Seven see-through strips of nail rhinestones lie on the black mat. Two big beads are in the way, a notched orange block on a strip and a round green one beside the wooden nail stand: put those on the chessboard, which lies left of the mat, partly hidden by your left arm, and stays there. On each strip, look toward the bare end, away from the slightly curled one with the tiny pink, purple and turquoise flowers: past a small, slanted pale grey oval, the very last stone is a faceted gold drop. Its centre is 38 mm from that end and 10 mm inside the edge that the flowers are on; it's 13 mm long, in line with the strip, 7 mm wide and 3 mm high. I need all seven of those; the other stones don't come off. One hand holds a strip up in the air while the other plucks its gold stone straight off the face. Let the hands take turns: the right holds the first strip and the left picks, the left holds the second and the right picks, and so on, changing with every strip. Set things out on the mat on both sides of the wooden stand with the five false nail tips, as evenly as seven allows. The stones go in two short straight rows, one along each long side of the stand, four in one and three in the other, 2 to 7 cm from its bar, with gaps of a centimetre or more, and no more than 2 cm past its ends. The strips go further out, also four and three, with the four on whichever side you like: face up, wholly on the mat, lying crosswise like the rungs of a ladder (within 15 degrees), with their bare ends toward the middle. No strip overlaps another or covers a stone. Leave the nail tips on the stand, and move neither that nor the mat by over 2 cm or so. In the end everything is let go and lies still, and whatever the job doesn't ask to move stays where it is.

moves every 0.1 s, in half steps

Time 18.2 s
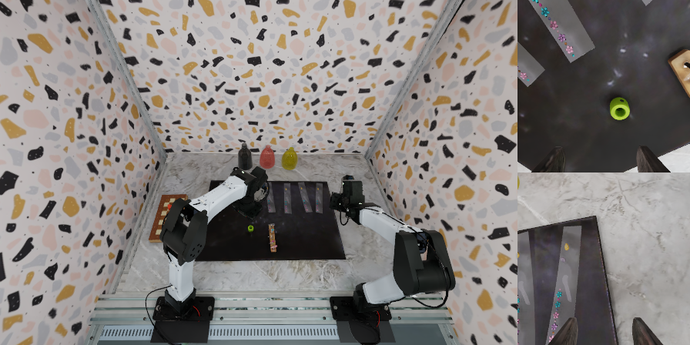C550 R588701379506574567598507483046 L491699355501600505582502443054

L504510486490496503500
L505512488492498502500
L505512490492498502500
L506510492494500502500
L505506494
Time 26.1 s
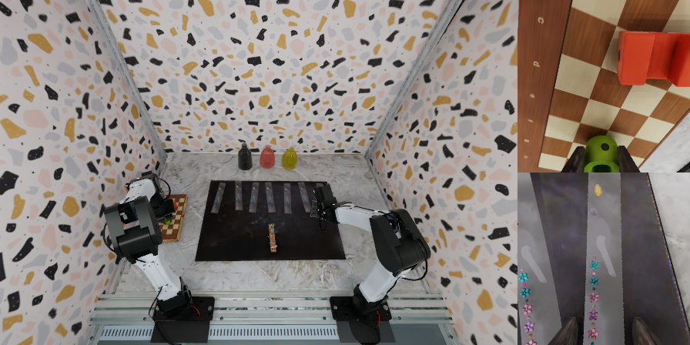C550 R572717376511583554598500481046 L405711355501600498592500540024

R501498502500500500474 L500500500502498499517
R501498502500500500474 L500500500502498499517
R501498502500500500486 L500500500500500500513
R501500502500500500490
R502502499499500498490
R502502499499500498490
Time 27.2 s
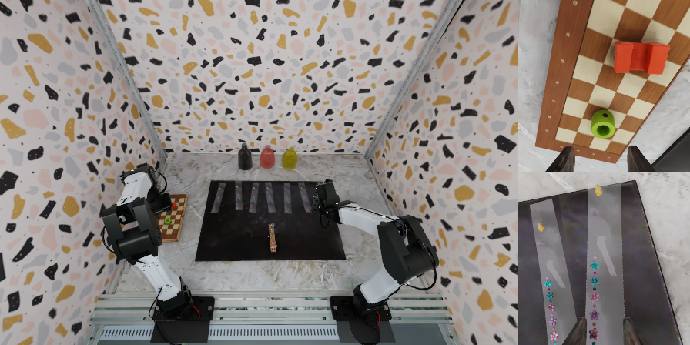C550 R570707377508578562598504483030 L404699357500600501591499541040

R433428471514472506490 L593410496499490498500
R422464452501464502490 L638452496496488495492
R419484442493460498490 L654474500496482493492
R418492438491458496490 L657484505500474494490
R415494437491458496490 L657488505500470494494
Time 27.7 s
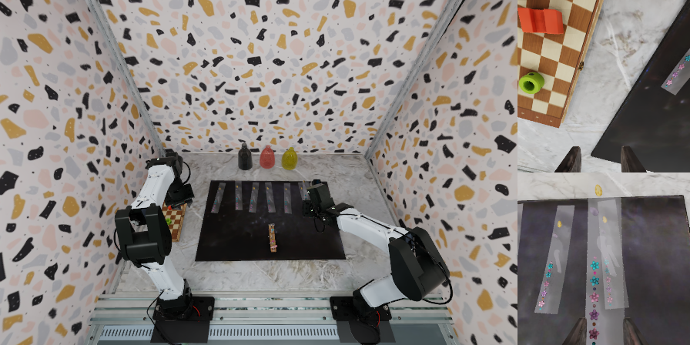C550 R555701370494577564600504503030 L431690360501600501590499543029

R416490439493458498490 L655488505500468494492
R416484441493458498490 L654488508502468493495
R416480445496458499490 L652486515505466494493
R414474446496458499490 L654488520503466495495
R414474446498458499490 L654496522500468494493
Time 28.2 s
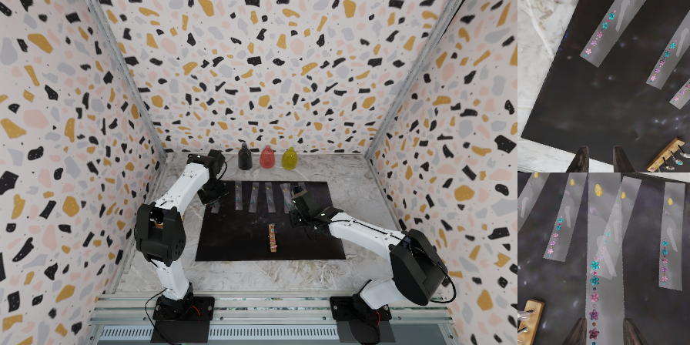C550 R538700359482580557596502528030 L463687363503600505585495552018

R414476446498458499490 L652502521499470496495
R416482445495458497490 L646506523497474497500
R418486445494458495490 L643508526496478499500
R427494450494462493490 L619512524496482499500
R441500454494466493490 L596516516494484502500
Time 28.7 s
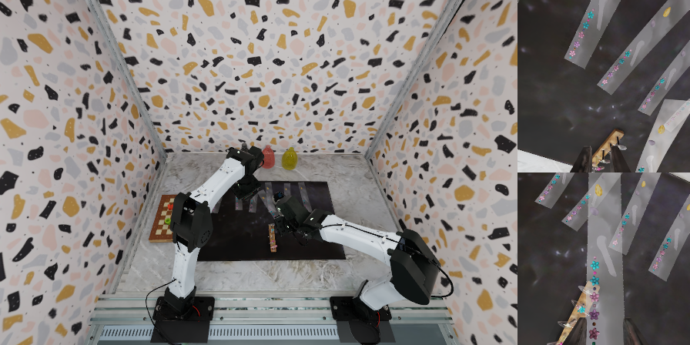C550 R523696351471581551587500549030 L491688370506600508580491559015

R466502470494478495490 L561514503493488504500
R484502482496486499490 L540510501493490504500
R493500490496492501490 L517508493493494504500
R493500491496492501490 L505506490493496506500
R493500491496492501490 L501508489495498506500
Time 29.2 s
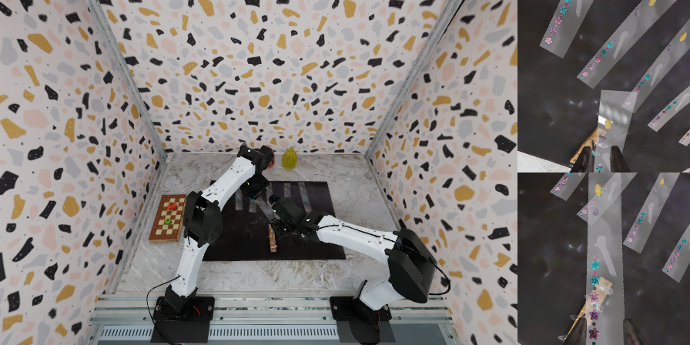C550 R519697348470583548584499555030 L499689371506600506578492562015

R494498493498494501490 L504508491495498504500
R494498495 L504510493
R495498497 L504510493
R497498497 L505508494
L503504495
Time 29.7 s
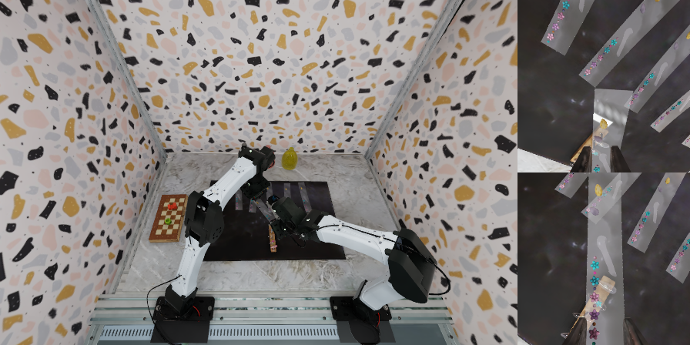C550 R519697347469583546582500557030 L499690371504600505577494563015

hold
hold
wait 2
L501512504502500501500
L503528503
L506538505501502504500
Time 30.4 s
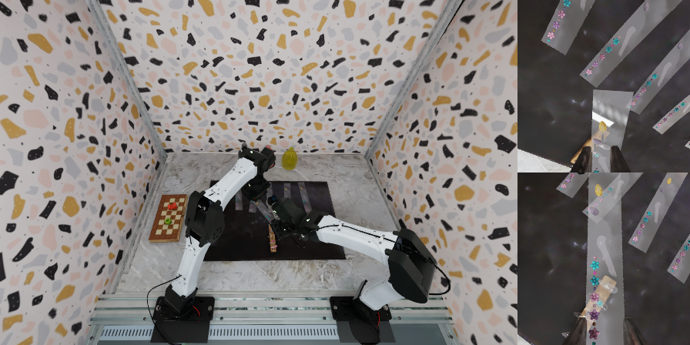C550 R518697347468583546582500557030 L499692370503600503577496563015

L506542505
L507534509503502503500
L502534506499500504500
L502526506
L501520504
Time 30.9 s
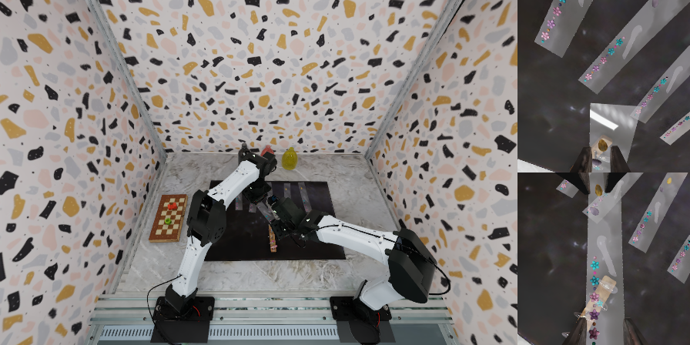C550 R518697347468583546582500557030 L500696370501600502578498563015

L501512504
L501506504
L503506503
L503506503
L501506502
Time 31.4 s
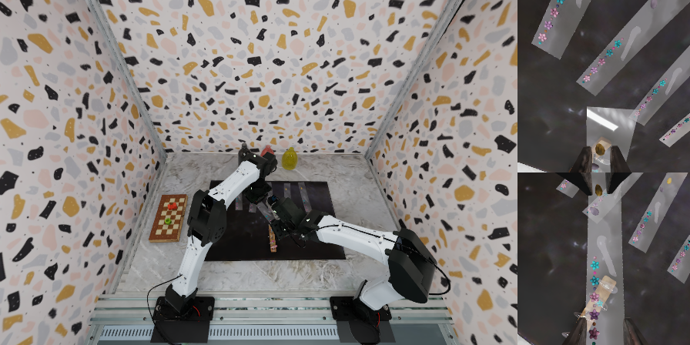C550 R518697347468583546582500557030 L500697371501600503578497563015

L500506500
L498506499
L497506497
L499504498
hold
